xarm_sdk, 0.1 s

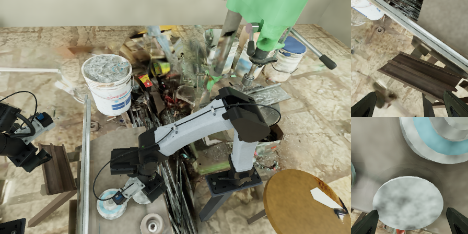R 43 -66 35, -1 4 -100, 87 49 1, 91. L 198 235 133, 37 -32 -87, -80 -59 -13, 92. Camera -229 -3 739, 59 -27 -76, -28 -95 13
right.set_servo_cartesian([42.7, -65.9, 35.5, 179.2, -2.3, 119.2])
right.set_gripper_position(843)
left.set_servo_cartesian([198.2, 234.9, 133.4, -171.7, -28.3, -57.6])
left.set_gripper_position(846)

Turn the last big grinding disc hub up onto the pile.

right.set_servo_cartesian([36.9, -63.5, 29.3, 180.2, -0.9, 119.3])
right.set_gripper_position(850)
left.set_servo_cartesian([198.0, 234.8, 133.4, -171.7, -28.3, -57.6])
left.set_gripper_position(850)
